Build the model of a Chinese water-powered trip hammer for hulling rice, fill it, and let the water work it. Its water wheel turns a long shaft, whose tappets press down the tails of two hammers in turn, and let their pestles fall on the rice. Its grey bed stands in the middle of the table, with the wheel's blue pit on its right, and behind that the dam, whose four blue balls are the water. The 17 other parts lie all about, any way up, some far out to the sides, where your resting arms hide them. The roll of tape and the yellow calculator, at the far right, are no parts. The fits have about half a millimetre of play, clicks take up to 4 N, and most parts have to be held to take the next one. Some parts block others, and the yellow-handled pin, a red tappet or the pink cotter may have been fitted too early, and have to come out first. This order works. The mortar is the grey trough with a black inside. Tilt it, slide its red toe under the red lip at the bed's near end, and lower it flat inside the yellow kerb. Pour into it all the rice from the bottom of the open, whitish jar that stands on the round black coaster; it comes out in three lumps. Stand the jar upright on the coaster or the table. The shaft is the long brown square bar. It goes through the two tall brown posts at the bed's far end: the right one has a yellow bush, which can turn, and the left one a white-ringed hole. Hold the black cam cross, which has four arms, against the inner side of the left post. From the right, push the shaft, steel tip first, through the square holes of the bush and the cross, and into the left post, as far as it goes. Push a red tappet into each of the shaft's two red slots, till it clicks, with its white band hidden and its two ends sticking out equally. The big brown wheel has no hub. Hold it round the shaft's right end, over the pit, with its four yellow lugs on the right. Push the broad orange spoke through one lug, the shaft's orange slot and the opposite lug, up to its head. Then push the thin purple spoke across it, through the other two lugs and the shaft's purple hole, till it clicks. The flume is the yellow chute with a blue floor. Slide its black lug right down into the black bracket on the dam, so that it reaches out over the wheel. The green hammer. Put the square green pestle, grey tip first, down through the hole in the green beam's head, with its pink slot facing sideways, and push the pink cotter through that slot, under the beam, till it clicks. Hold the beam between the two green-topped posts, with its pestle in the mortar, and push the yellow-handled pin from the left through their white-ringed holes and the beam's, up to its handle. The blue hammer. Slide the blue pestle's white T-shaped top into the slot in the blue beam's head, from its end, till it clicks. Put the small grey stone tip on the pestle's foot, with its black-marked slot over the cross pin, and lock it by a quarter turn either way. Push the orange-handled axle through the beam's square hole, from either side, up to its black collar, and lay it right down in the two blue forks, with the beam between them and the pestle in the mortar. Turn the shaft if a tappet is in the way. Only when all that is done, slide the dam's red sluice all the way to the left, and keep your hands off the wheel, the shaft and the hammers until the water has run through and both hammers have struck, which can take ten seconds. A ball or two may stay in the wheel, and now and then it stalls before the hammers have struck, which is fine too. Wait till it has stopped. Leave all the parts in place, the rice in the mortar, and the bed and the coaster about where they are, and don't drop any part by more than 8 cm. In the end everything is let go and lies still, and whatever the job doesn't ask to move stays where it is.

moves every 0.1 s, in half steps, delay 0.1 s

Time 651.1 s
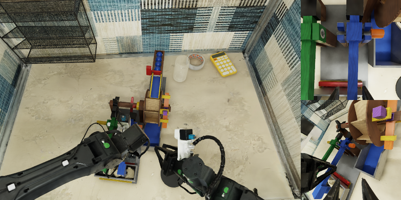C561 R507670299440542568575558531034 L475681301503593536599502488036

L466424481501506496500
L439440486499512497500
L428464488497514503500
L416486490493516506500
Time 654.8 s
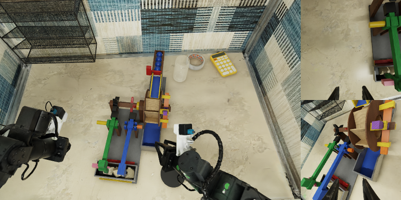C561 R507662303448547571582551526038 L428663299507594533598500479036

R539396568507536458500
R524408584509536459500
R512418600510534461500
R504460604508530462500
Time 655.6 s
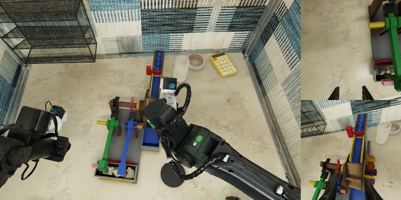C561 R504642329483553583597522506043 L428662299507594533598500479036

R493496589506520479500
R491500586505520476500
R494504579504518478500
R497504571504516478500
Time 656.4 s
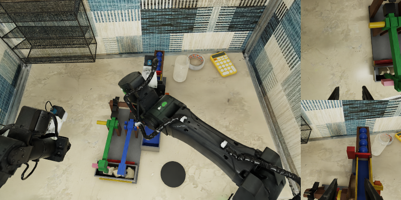C561 R498645350501553585600506495043 L428663299507594533598500479036

R505498534503510492500
R503502533501510492500
R506504530501508492500
R504502529501508492500
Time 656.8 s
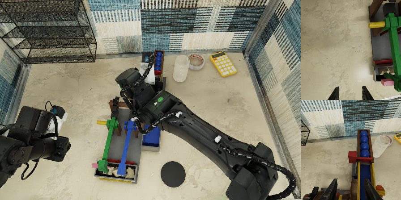C561 R496645354504552585600504493043 L428663299507594533598500479036

R507502528503508492500
R505502527503508492500
R509504522502508494500
R508500518502508494500
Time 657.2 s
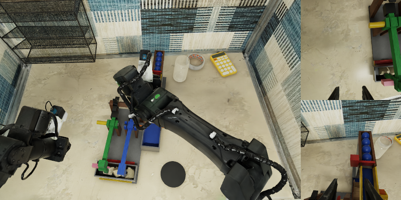C561 R495645356505552585600503492043 L428663299507594533598500479036

R511498517502508494500
R512496515502508494500
R510500512501508496500
R510502512501506496500
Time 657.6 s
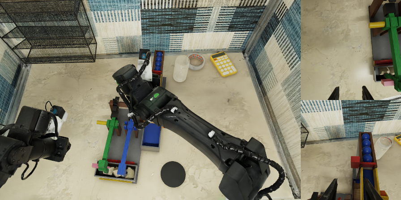C561 R495645357506552585600503492043 L428663299507594533598500479036

R509504510501506496500
R508502507
R503498503
hold
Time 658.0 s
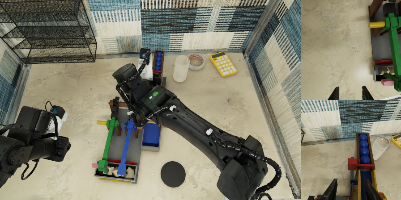C561 R496646358509551585599501489043 L428663299507594533598500479036

hold
hold
hold
R504504500491498501485
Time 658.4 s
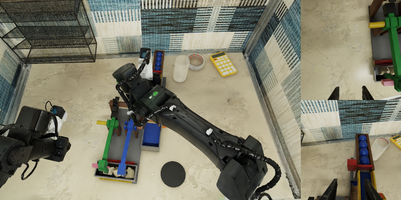C561 R496645358509551586599501489043 L428663299507594533598500479036

R510508502482498502485
R513512500473498503492
R510518497473496503500
R508526490469496503481
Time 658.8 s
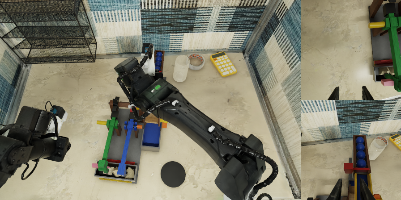C561 R499643360510555583599500488028 L428663299507594533598500479036

R509532488467494503481
R510530491464496504490
R512528492464496504500
R512528490462496505490
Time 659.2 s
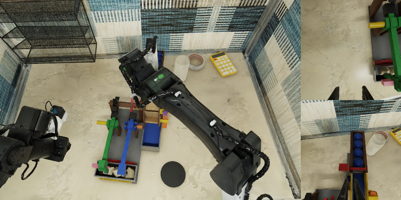C561 R501644361509565576599500488009 L428663299507594533598500479036

R512530485462496505491
R513530481460496504500
R512532479460496504500
R509532482464496504500
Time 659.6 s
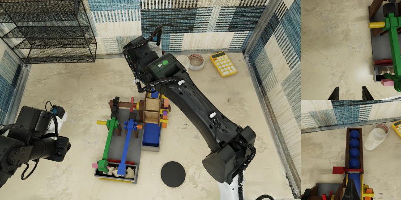C561 R504645363508575566599501488000 L428663299507594533598500479036

R507534486469496503500
R505534487475496504500
R499532491482496504500
R494530493488496504500
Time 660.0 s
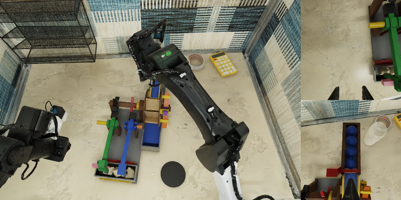C561 R506647363507581558599501488000 L428663299507594533598500479036

R488526498493496506500
R488528498494498504500
R491530497494498504500
R492524497
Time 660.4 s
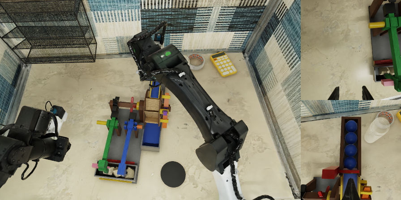C561 R506650363506583556599500488000 L428663299507594533598500479036

R492522497
R493516495
R496508494500498506500
R496506492
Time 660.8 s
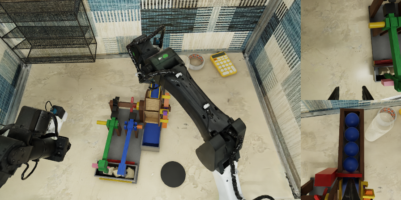C561 R505655363507584553599499488000 L428663299507594533598500479036

R497500490500498506500
R497490490502498507500
R500488489500498506500
R500488489500498506500
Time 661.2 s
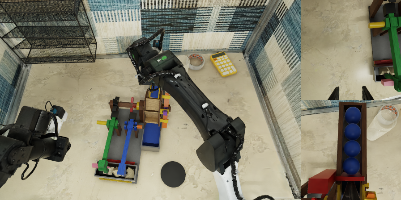C561 R505658363508584553599498489000 L428663299507594533598500479036

R500488489
R500490489500498506500
R500488489500498506500
R500488489
R498488493
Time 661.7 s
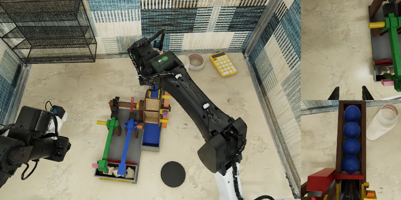C561 R505657363506585553599500489000 L428663299507594533598500479036

R498492495
R499496497
hold
hold
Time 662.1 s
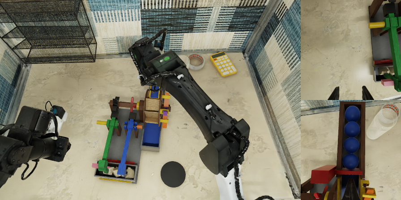C561 R505656362505585553599501489000 L428663299507594533598500479036

hold
hold
R499504504
R498508506502502501500
R500512504
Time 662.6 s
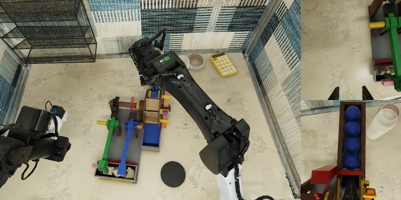C561 R505656362504585553599501489000 L428663299507594533598500479036

R501516503
R501512503501502498500
R504516501497502497500
R504516501
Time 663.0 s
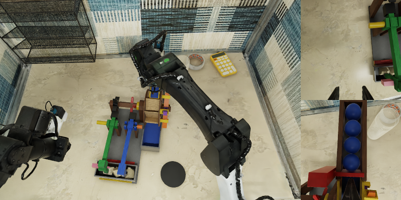C561 R505658362504584554599502489000 L428663299507594533598500479036

R504516501
R504516501
R504516501
R504516501
R504516501
R504516501
R502514501
R502514501
R504514501
R504514501
R502514501
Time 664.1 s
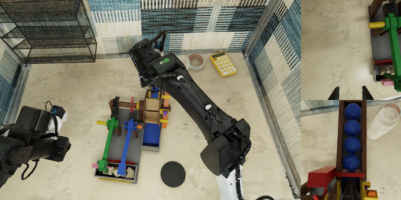C561 R505658362504584554599502489000 L428663299507594533598500479036

R502512501
R502512501
R502512501
R502512501
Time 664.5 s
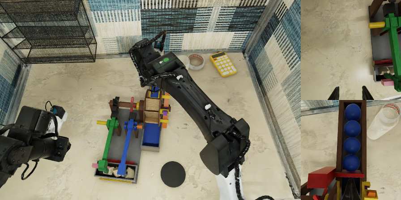C561 R505658362505584553599502489000 L428663299507594533598500479036

R502512501
R500498496501500498500
R496484492504500500500
R495464496520500499500
R494442500535500498500
R494428500548502498500
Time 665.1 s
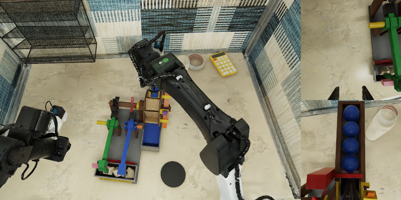C561 R505658363507583556599500488000 L428663299507594533598500479036

R489410500556502499500
R478406502559500503538
R466402506562500506538
R462404510559500509529
